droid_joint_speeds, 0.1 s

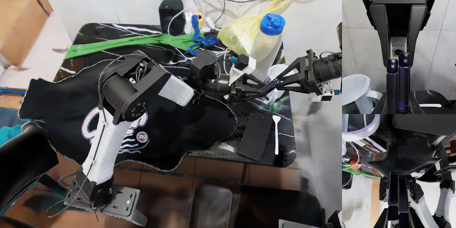R joints 4 108 91 -68 -50 96, 360 -149 185, 0 76 -65, -100 2 1, 28. L joints -33 130 69 58 57 1, 360 -110 143, -1 -100 -3, -100 1 1, 29. Camera -81 10 727, 47 18 -86, 21 -97 -9

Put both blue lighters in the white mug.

[0.00, 0.00, -0.01, 0.02, 0.00, 0.00, 0.75, 0.00, 0.00, 0.00, 0.00, -0.03, 0.00, 0.43]
